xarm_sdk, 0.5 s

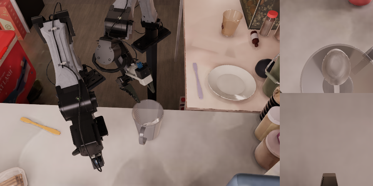R 295 -356 88, -9 3 -100, -40 -91 1, 15. L 334 -156 181, 75 -5 -66, -13 -99 -7, 57. Camera 670 -468 777, -47 41 -79, 70 71 -4
right.set_servo_cartesian([295.0, -355.5, 87.7, 179.1, 5.5, -23.9])
right.set_gripper_position(140)
left.set_servo_cartesian([333.9, -155.5, 180.8, -173.8, -48.2, -12.3])
left.set_gripper_position(525)

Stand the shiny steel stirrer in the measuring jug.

right.set_servo_cartesian([310.4, -332.1, 174.0, 176.8, -8.4, -28.0])
right.set_gripper_position(1)
left.set_servo_cartesian([346.1, -106.1, 190.4, -174.1, -38.5, -18.2])
left.set_gripper_position(527)
